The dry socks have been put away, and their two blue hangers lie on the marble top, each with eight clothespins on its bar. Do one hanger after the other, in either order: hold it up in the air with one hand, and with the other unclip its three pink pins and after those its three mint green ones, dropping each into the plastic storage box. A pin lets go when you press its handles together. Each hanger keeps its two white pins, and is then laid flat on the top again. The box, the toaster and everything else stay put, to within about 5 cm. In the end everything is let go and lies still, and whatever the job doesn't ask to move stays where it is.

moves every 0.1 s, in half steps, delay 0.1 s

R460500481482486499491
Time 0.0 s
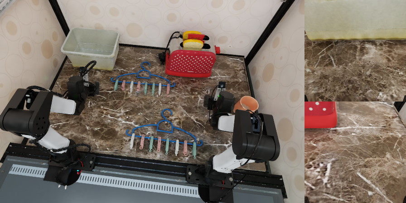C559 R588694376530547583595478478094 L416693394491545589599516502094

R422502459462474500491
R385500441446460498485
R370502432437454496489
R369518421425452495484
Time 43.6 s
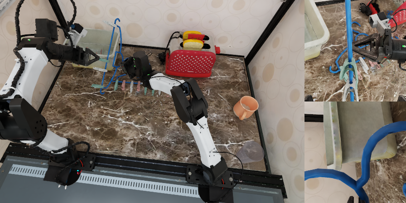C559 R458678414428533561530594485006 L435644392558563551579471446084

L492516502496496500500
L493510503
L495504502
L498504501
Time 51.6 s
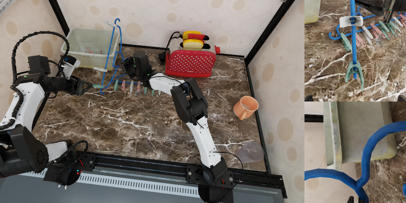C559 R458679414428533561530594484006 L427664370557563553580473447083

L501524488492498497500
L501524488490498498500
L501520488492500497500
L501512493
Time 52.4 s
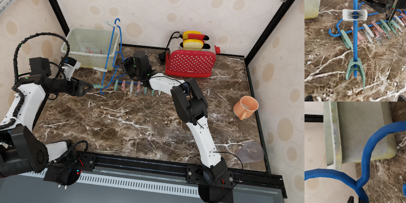C559 R458679414428533561530594485006 L427666370557564552581470449083

hold
hold
hold
hold
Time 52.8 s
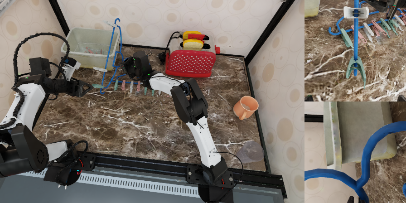C559 R458679414428533561530594485006 L427667369557564552581470450083

hold
L514516511
L527534521
L535548533
L536546541
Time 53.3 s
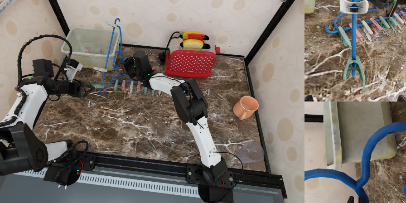C559 R458679414428533561530594485006 L429671369559564549579467449083

L523528545506494504500
L513514543509492505500
L503502536511490504500
L498498525509492505500
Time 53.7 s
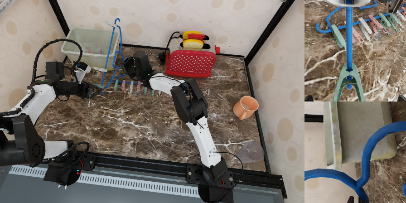C559 R458679414428533561530594485006 L434677373560565548578466448083

L496498520506494504471
L496496515506494504471
L498496514506496504483
L497496512504496505500
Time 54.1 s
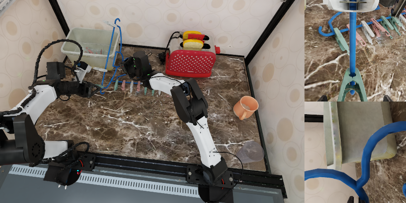C559 R458679414428533561530594485006 L434677374559564550579467449055

L498496510503496503500
L499496507
L498496505
L499496503503500501460
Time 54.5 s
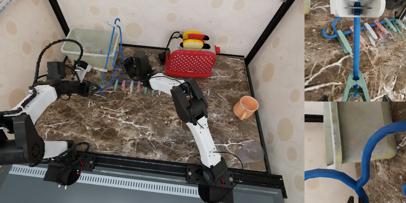C559 R458679414428533561530594485006 L434677375557564551581469450054

L500498500501500502460
L500498500500500500464
L500498500500500500481
L500498500500500500486
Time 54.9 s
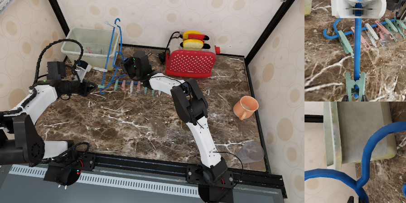C559 R458679414428533561530594484006 L434677376556564552581469450015

L500498500500502500486
L500498500500502500486
L479470483
L460444465
L427426465503500501490
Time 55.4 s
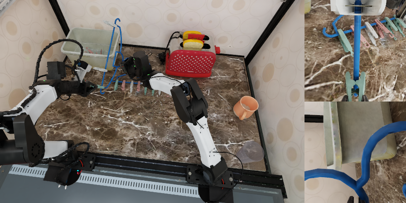C559 R458679414428533561530594484006 L434677375556565551581469450015

L408422467505502502490
L413448516504504505490
L429470561503508507490
L467464605503508507490
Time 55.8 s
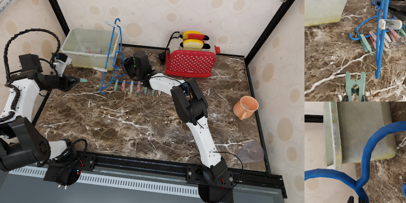C559 R458679414428533561530594484006 L416664376550564558586475455015

L492440627506504508490
L508416633509498511490
L513412635508494512490
L507438626503490512490
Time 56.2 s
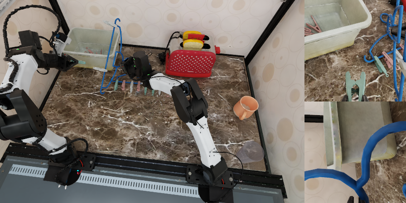C559 R458679414428533561530594484006 L414654398548564560585483450015

L503462622498486510490
L501492618496486511490
L502506620498486510490
L503544626499486512490
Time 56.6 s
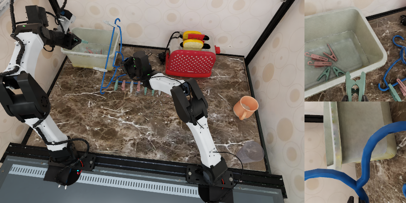C559 R458679414428533561530594484006 L416645419542563565587491452015

L503574633501486513490
L501588623503488512490
L499584613505488511490
L493544576509490509490
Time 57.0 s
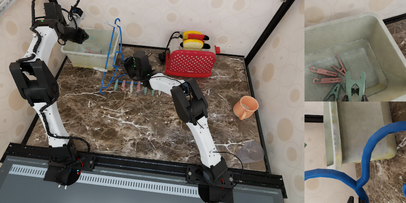C559 R458679414428533561530594484006 L418657438536567565589495456015

L491504548511492506490
L492482526511496504490
L494480520510498502490
L496486515507498501490
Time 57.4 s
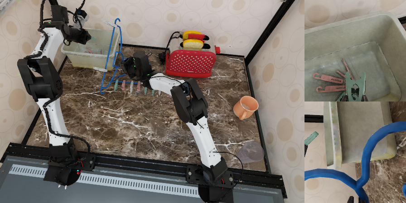C559 R458679414428533561530594484006 L418662444533567567591498458015

L497496512
L498500510
L499500507
L500504504
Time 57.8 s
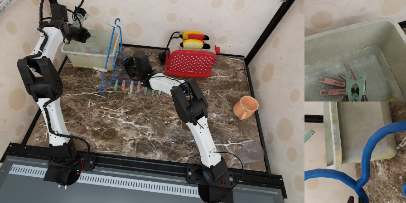C559 R458679414428533561530594484006 L417660445532565569591500458015

L499506503
L501506502
hold
hold
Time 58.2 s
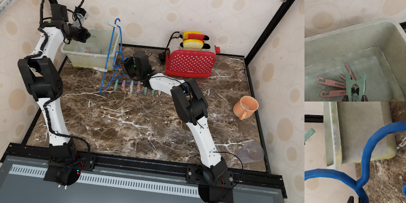C559 R458679414428533561530594484006 L417661445532565569591500459015

hold
hold
R518504476500484480495 L501496497500500500540
R538510454499466463495 L501494497500500500540
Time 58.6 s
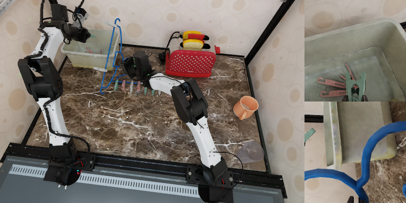C559 R458679414428533561530594485006 L417661446531565569591499459020

R558512430497450444495 L501496497500500500540
R572504412495440436495 L501496497500500500532
R575498400497434431495 L501496497500500500526
R572504388494430428495 L501498497500500500511
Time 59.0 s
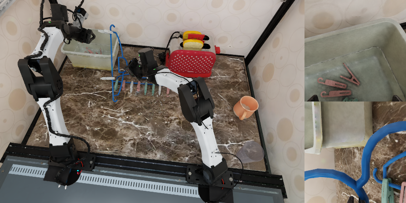C559 R467681408427551546554584491006 L417660446531565569591500459078

R576510382492428425495 L501498497
R580518373489426424495 L501498497
R594522365488426422495
R606524361488428420495
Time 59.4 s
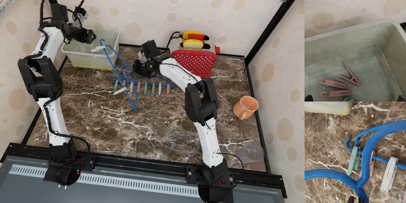C559 R476681396437574525578562513006 L417660446531565569591500459084

R623528356491430418495
R630520352494430419495
R627510359499438430495
R620506368501446440495
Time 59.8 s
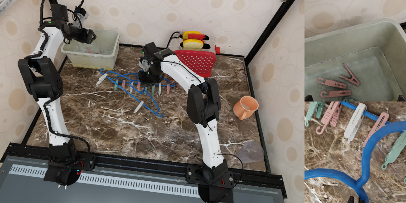C559 R490686380462592507586532539006 L417660446532565569591500459084

R613508382504454450495
R608512395506460455495
R601524403507466462495
R592532407507470468495
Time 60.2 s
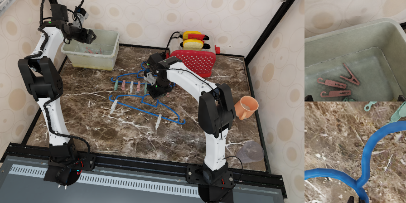C559 R506687364483598504581511557006 L417660446532565569591500459084

R578546416505478478495
R564554424504484485495
R552560432502490490495
R545564435501494493495
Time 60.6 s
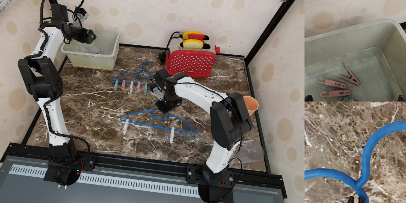C559 R518695351492600506576503565006 L417661446532565569591499459084

R532558450500494496495 L499496498
R524554461 L500496500
R512542477 L500494500
R508536483 L500494500
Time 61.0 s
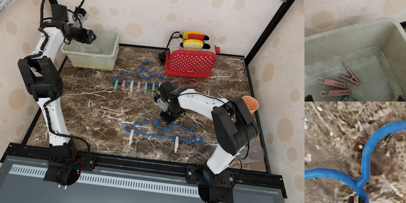C559 R522704344493600506575501566006 L417661445532566569591499459084

R507522486498498496525 L500494500
R509518481495498494525 L500494500
R514516474492498493519 L500496500
R519516469489498490500 L500494500
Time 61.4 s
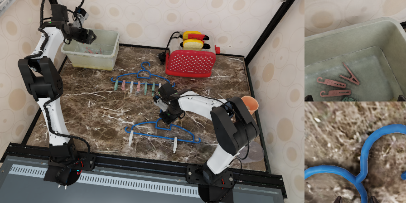C559 R521707346490599511575500567030 L417661445532566569591499459084

R520516467489498490500 L500494500
R520516467489498490500 L500496500
R519514469489498490500 L500496500
R514508478490498493500 L500496500
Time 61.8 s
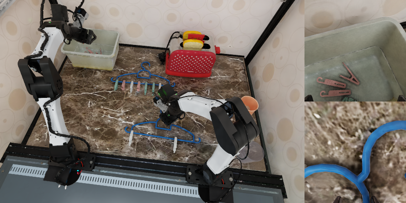C559 R522708345491599510574500567030 L417661445532566569591499459084

R509504487493500494500 L500496500
R505504491 L500496500
R503502497 L500496500
hold
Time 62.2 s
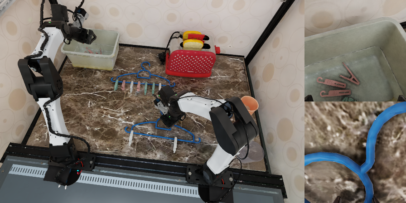C559 R523709343494600506574500567030 L417661445532565569591499459084

hold
R497498503
R497498503
R497498503
R497498503
R497498503
R497498503
R497498503
R497498503
R497498503
R501458502
R503418501
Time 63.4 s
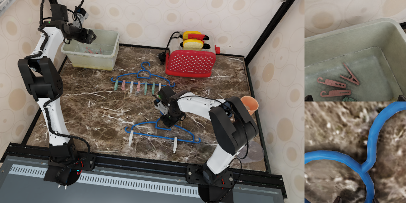C559 R523709342494600506574501567030 L417660445532565569591499459084

R490406544509498509500
R480408586516498515500
R471446625520498519500
R465482646518496520500
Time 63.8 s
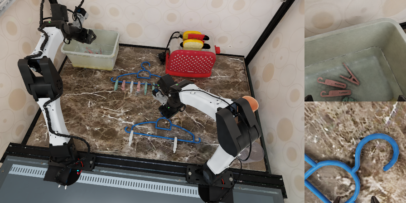C559 R520695352490599513574499567030 L417660445532565569591499459084

R460510648516494521500
R450510650520492524500
R449498649523492527500
R449488644526492528500
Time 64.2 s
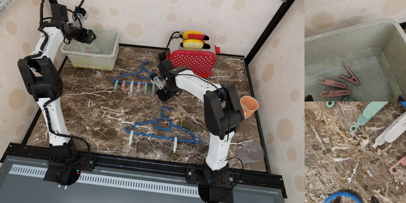C559 R514697375482596520574500567030 L417660445532565569591499459084

R453488634525492526500
R457492623522492523500
R461494612519494522505
R464496604518494520505
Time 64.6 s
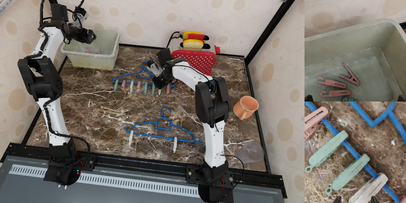C559 R507697396472591530573500568031 L417660445532565569591499459084

R469496596517494519500
R471494590517494519500
R473494585515496518500
R477494579515496518500
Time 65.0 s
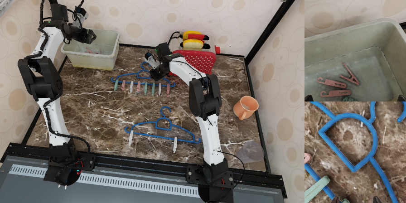C559 R503698409466587535573500569035 L417660445532565569591499459084

R485494553510496513500
R493498527506496508500
R497496512503496507500
R499494512503496507500
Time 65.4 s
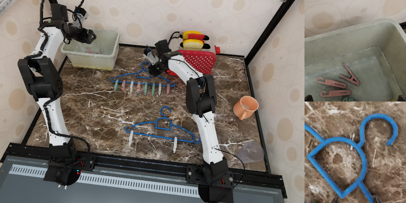C559 R500698417462584539572500569035 L417660445532565569591499459084

R499494512502496505500
R501496511504496505500
R502498508
R502502504
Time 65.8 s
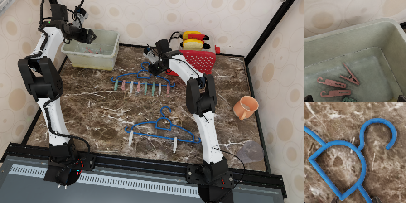C559 R500697418460583540572501570035 L417660445532565569591499459084

hold
R497504499
R499506498
R501506497
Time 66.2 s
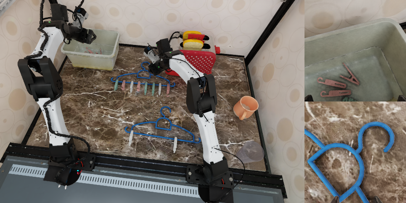C559 R500696419459582540571501570035 L417660445532565569591499459084

R500506496
R501506497
hold
hold
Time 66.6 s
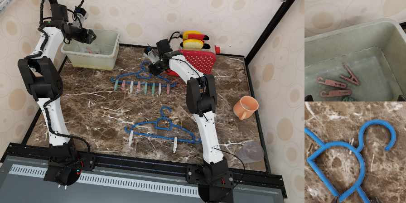C559 R500697419459582540571501570035 L417660445532565569591499459084

hold
R491510513
R482522524
R474538534
R475550531
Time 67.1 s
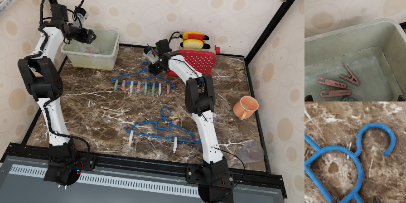C559 R499700422459582541571501570035 L417660445532565569591499459084

R475544522
R474534516
R476518511
R480506509
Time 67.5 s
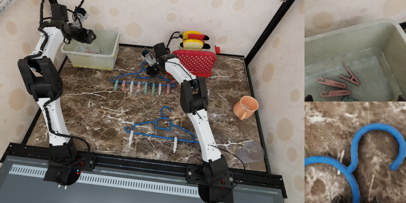C559 R497709426459582540571501571035 L417660445532565569591499459084

R489508501
R494506496
R497506493495504498500
R498506495495504498500
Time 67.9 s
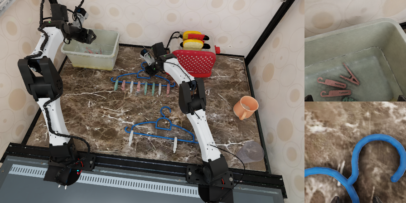C559 R495709428458581541570500571035 L417660445532565569591499459084

R497506493495504498500
R497506493495504498500
R497506493
R498506495
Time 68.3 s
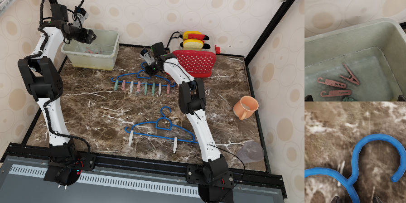C559 R495709427459581541571501571035 L417660445532565569591499459084

R498506496
R500504496
R500504496
R500504496
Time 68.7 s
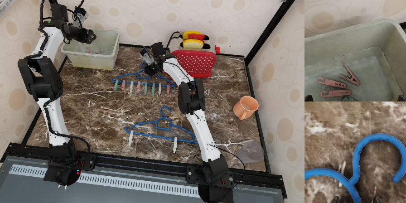C559 R494709427459582541572501570035 L417660445532565569591499459084

R500504496
R500504496
R500506496
R500506496
R501506497
R501506497
R501504497499498498466
R500504496499498498466
R501504497498498501486
R501504497498500501495
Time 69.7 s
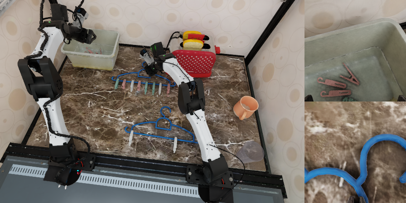C559 R494709427459582541572501570006 L417660445532565569591499459084

R501504497499498498495
R501504497500500500495
R506492493
R511480491
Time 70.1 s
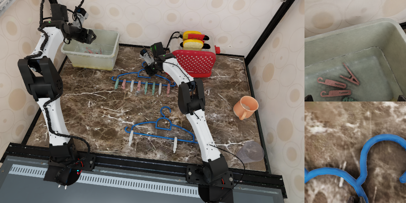C559 R494709427459582541572501570006 L417660445532565569591499459084

R522448481
R533418476
R536390473499506507495
R530364480502514514495
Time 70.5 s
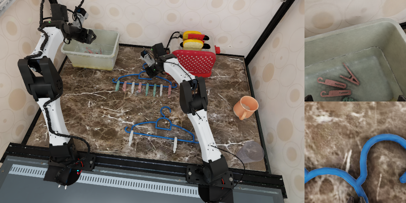C559 R496708422460584537571502570006 L417660445532565569591499459084

R509354491508524527495
R494344507513534538495
R477344517518542549495
R466346527520550554495
